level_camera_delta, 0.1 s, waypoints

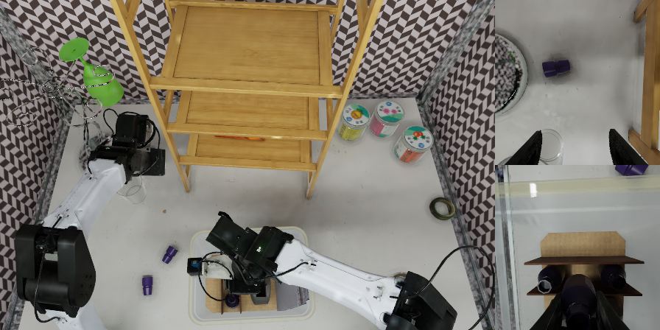R -41 837 157, -32 95 -4, -5 3 100, 33. L -268 846 455, -3 89 46, 100 3 0, 64. Camera 941, -1 88 47, 100 1 0

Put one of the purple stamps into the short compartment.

R496501504503501503497 L480520545506483500501
